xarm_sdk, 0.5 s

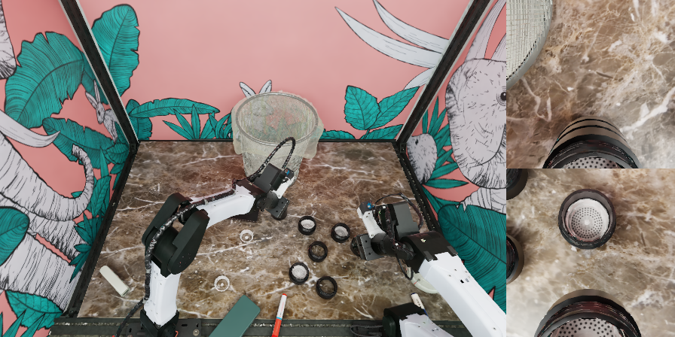R 218 -254 126, 45 12 -89, 25 -97 0, 53. L 381 -18 85, 44 -38 -82, -65 -76 1, 52. Camera -141 64 890, 64 0 -77, 1 -100 0
right.set_servo_cartesian([217.6, -254.3, 126.0, -179.9, -27.6, 14.2])
right.set_gripper_position(493)
left.set_servo_cartesian([381.1, -17.7, 85.2, 179.6, -35.3, -40.3])
left.set_gripper_position(487)

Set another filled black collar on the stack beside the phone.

right.set_servo_cartesian([217.5, -254.3, 125.9, -179.9, -27.5, 14.2])
right.set_gripper_position(109)
left.set_servo_cartesian([388.1, -23.4, 86.4, 179.5, -35.7, -40.2])
left.set_gripper_position(156)
